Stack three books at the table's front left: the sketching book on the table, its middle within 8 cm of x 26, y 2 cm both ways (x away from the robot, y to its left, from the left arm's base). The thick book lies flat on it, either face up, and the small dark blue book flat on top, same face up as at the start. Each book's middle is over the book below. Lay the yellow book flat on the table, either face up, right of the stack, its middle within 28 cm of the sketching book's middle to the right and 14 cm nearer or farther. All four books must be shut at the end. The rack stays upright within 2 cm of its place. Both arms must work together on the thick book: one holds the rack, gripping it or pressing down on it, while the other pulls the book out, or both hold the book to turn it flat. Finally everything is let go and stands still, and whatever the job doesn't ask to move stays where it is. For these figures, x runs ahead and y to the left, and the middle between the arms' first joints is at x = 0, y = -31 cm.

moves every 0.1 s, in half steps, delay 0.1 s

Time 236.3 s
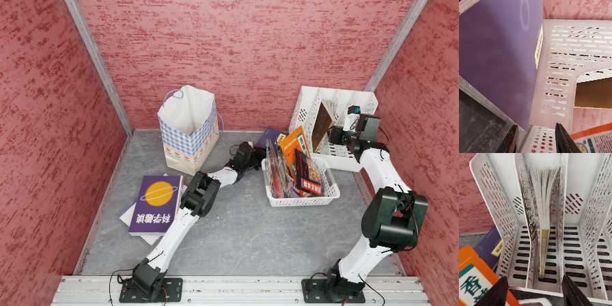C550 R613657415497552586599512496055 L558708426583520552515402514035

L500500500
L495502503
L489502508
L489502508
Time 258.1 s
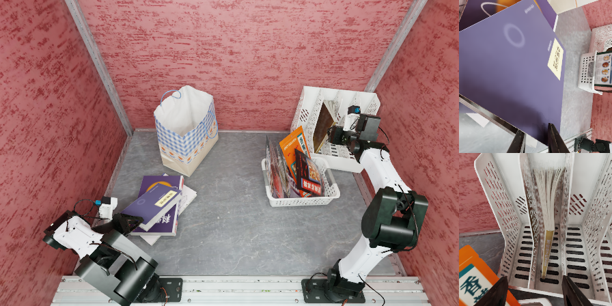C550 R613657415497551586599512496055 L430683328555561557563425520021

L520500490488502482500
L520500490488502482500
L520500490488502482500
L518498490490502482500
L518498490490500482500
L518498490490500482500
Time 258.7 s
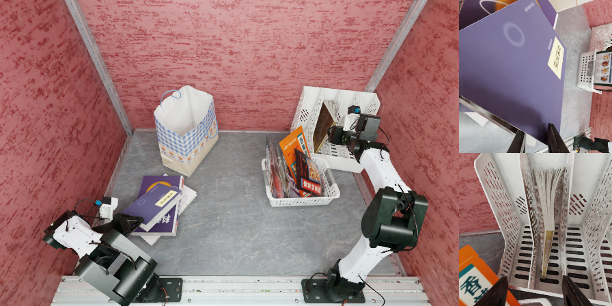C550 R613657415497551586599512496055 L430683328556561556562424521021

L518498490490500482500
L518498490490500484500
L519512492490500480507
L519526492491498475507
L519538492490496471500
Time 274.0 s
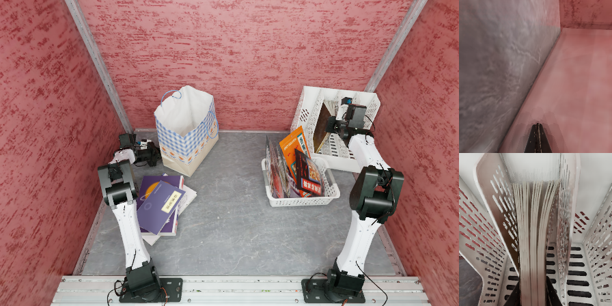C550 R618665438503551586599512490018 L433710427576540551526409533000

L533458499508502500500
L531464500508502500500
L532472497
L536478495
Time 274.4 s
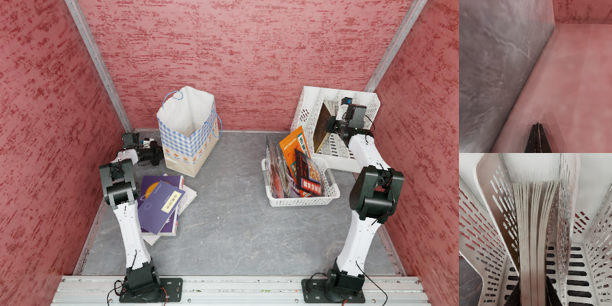C550 R618665438503551586599512490018 L437707428577539551526408531000

L536478495
L536476495
L527474494
L527472494
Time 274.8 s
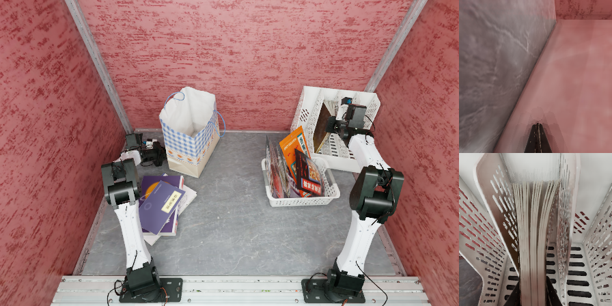C550 R618665438503551586599512490018 L440708427577539551526409531000

L528474496
L525474495
L523474495
L520476496
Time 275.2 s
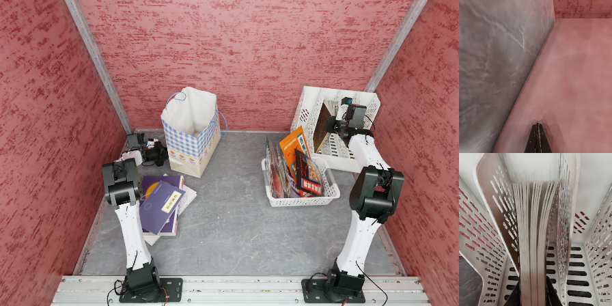C550 R618665438503551586599512490018 L442707427577539551526408531000

L518476496
L515478495
L515478495
L515478495
L515478495
L515478495
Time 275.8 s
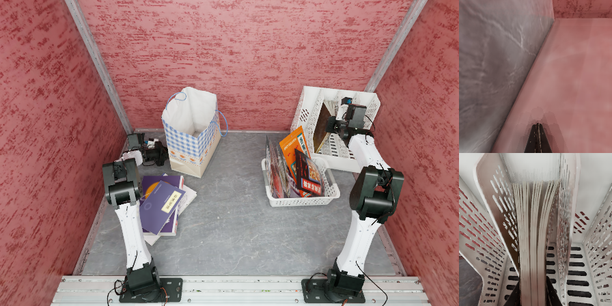C550 R618665438503551586599512490018 L442707427577539551526408531000

L514480497
L510484500
L506494499
L502502498
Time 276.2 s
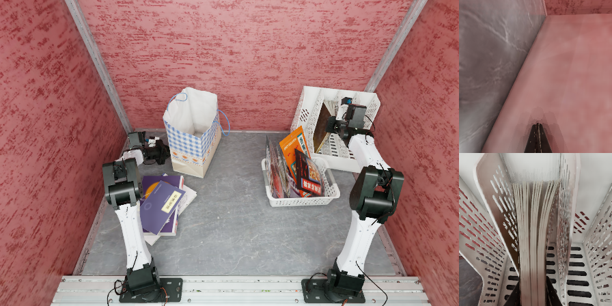C550 R618665438503551586599512490018 L444704427577538551527408528000

L501504496
L502504498
L502504498
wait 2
R500478500504500499490 L480494484498496500500
R498456500508500500490 L459486468498492500500
R498436500514500499490 L442476455498488500500
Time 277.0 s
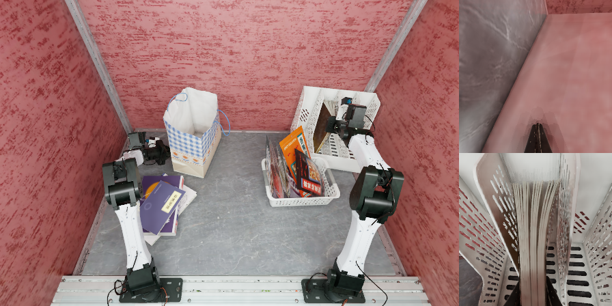C550 R618665438503551586599512490018 L444704425577538551526408530000

R498414500518500500490 L427466452500484502500
R498392498520500500490 L430454437501478504500
R498370500522500499490 L445448422497472507500
R500348500524500499490 L463442412496468509500
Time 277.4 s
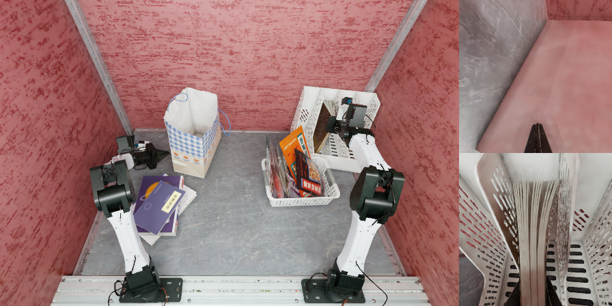C550 R618664437503553585599512489018 L435698416572540557524409534000

R501352504530500498490 L475454448497476507500
R502334508534500497490 L471454451497472507500
R503346514538500496490 L472482473497480505500
R504350518540498496490 L477506476492484502500
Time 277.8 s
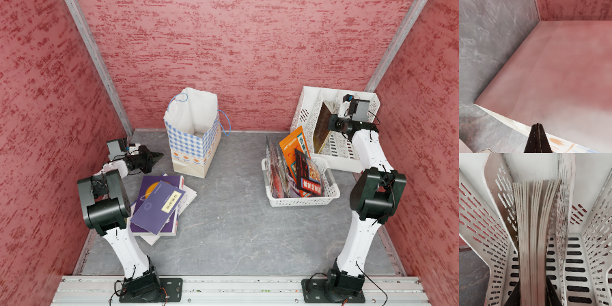C550 R617660434503558581599512488018 L433688404563542565523410536000

R504346520542498495490 L493500475494480501500
R506356519540498496490 L497506478494484501500
R506358521542498495490 L496502482494488501500
R506352521542500495490 L503484483499484504500
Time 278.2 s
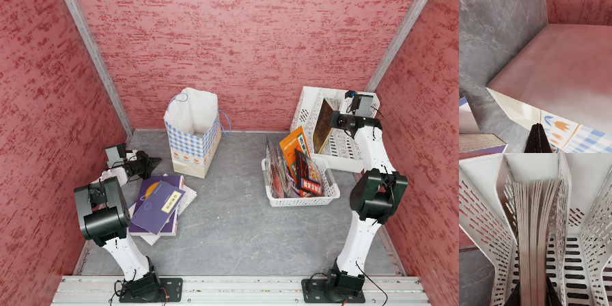C550 R616656433502558581599512488018 L433687399558545568520411542000

R508348519542500495490 L513484467496480503500
R508350521542500495490 L514488468496482503500
R508352521540500496490 L528486476498480502500
R510356518538500496490 L538496478498476502500
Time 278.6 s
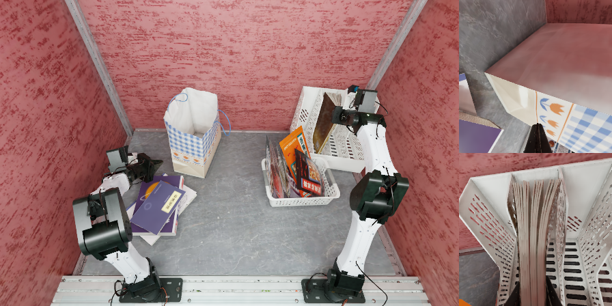C550 R616649433502557582599512489018 L436683393552546572519412543000

R510354518536500497490 L556508464496474499500
R511378524536500497490 L561500469498472500500
R513406524532500497490 L555494478500468502500
R513430524528500498490 L550494483500466502500
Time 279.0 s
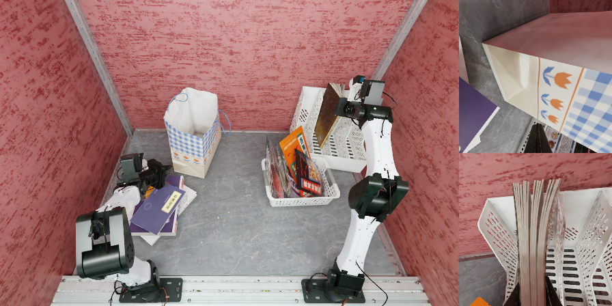C550 R615638432503553585599512490018 L448683385546548575516413546000

R516434525528500498490 L551502489500466500500
R516428527530500498490 L552508493500464500500
R514422530534500497490 L547510500500466500500
R514416530534500497490 L548512506500466500500
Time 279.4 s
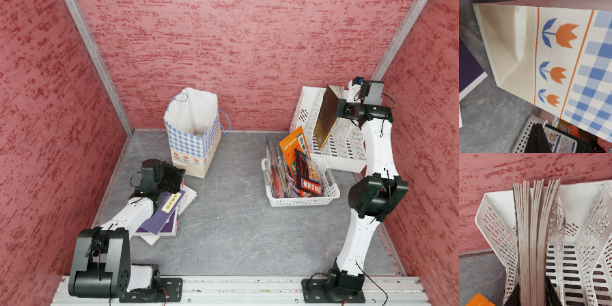C550 R615640431502556583599512489018 L463683381539548578513413547000

R514416530536500497490 L548512513502466500500
R514416530536500497490 L544514513502468500500
R514416530536500497490 L546522515500468502500
R514416530536500497490 L548530516498466502500
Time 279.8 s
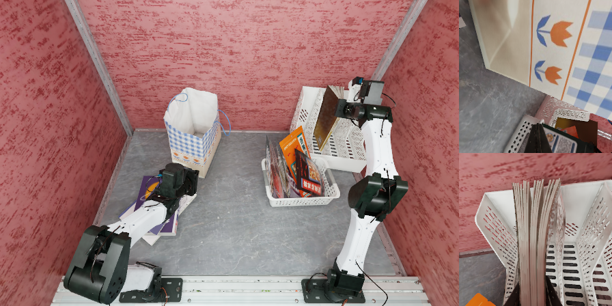C550 R615640431502556583599512489018 L475682380533547582508412547000

R514416530536500497490 L547528519498468502500
R514416530536500497490 L547522537502466502500
R514416530536500497490 L542514557508466500500
R514416530536500497490 L530510555508470498500
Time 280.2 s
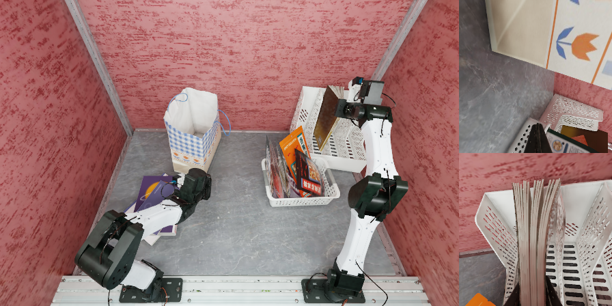C550 R615640431502556583599512489018 L486688380525550583506413550000

R510420531534500497490 L510516559508474498500
R506428529532500495490 L495514562506478499500
R505442525528500496490 L495516564506482501500
R505458523522500495490 L494514550504486501500
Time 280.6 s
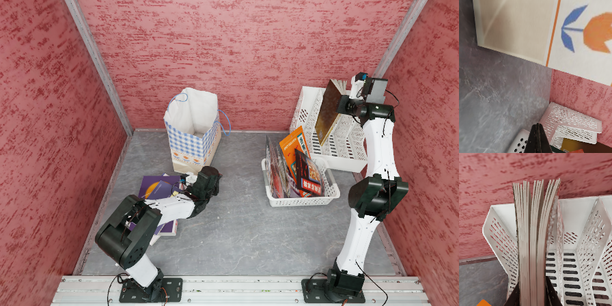C550 R616634432502550586599513490018 L491691386518548586501412548000

R506464521520500496490 L489514545504486501500
R506466519518500496490 L489514543502488502500
R506466519518500496490 L489516543502488502500
R506466519518500496490 L490518541500490502500
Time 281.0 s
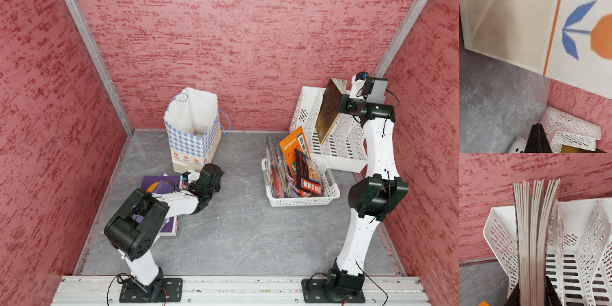C550 R616634433502550587599513490018 L492692390516546587499412547000

R504464520518500496490 L489520537501490504500
R504466520518500496490 L489520537501490504500
R504466520518500496490 L489520535501490504500
R506468517518500496490 L489518533501490504500
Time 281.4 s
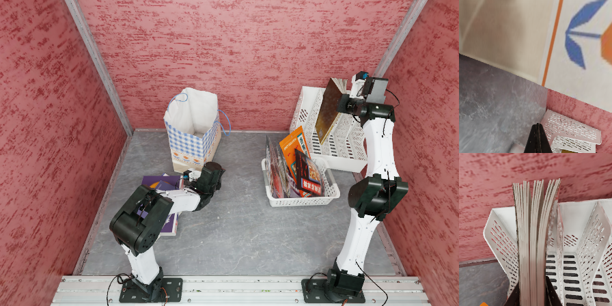C550 R616634433502549587599513491018 L492693393515546588498412547000

R506468517518500496490 L488516529501492504500
R504468518518500496490 L487514525500492502500
R503470516516500497490 L486514521500492502500
R503474516513500495490 L488514521501492504500
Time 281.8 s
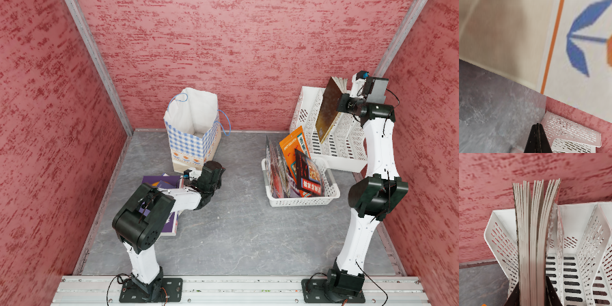C550 R616633433502548588599513491018 L492693395514546588498411546000

R505474515513500495490 L490516519499492504500
R505474515513500495490 L490516519499494504500
R507474513513500495490 L490516519499494504500
R505474513513500495490 L490518519499494504500
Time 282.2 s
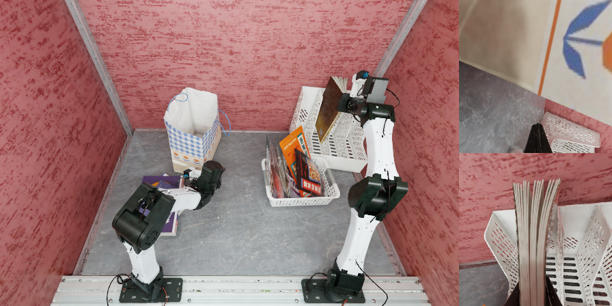C550 R616633433502548588599513491018 L491693395513545588498411546000

R505474513513500495490 L490518519499494504500
R505474513513500495490 L490518519499494504500
R505474513513500495490 L490518519499494504500
R503474514513500495490 L490518519499494504500
R503476514514500497490 L491514514499494504500
R504480511512500498490 L493506508
R506484509508502498490 L497498505
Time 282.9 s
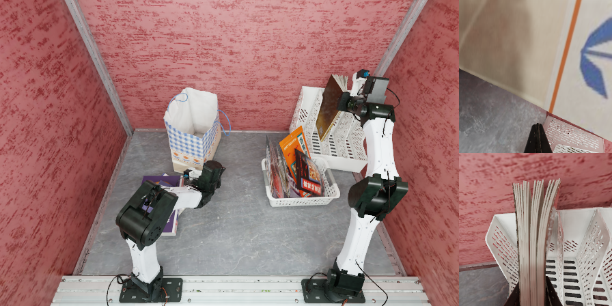C550 R616631434502546589599513492018 L490696397511546588498412547000

R503488505506502499490
R503490505506502499490
R503490505506502499490
R505492505506502499490
R505490505506502499490
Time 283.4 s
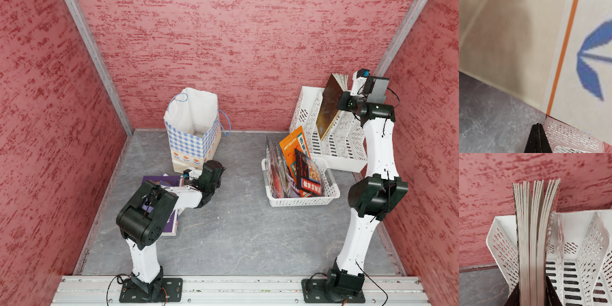C550 R616631434502545589599512492018 L490695397510546588498411546000

R505490505505502497490
R505492505
R505492505506502499490
R505490505506502499490
R505492505
R503492505
R503492505 L486502501
R503492505 L472504504
R505492505 L462506504
